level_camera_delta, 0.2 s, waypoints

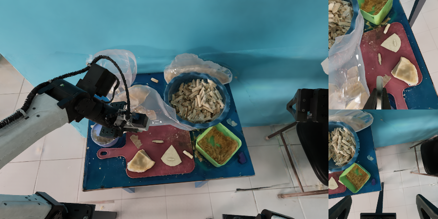R 347 420 221, 2 89 46, 100 2 -7, 94. L -93 572 228, 58 82 -4, -22 10 -97, 7. Camera 735, 0 89 46, 100 0 0

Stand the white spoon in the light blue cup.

R500500500 L478477514496488474497
